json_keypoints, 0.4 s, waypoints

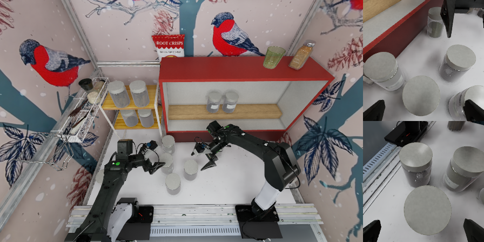R 214 -20 162, -37 72 -59, 89 45 -1, 91. L 226 179 193, 43 -74 -51, -86 -51 1, 92. Camera -123 66 883, 65 0 -76, -1 -100 0
{"right": {"points": [257.7, -106.5, 232.7, 164.1, -45.5, 162.1, 262.9, 4.5, 161.1]}, "left": {"points": [174.8, 267.9, 254.5, 178.1, 150.2, 193.8, 274.5, 206.8, 192.4]}}

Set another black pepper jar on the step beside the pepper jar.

{"right": {"points": [280.0, -81.5, 221.0, 168.2, -41.5, 162.5, 252.4, 31.8, 158.4]}, "left": {"points": [174.7, 267.7, 255.1, 178.7, 150.3, 194.0, 274.7, 207.6, 192.5]}}
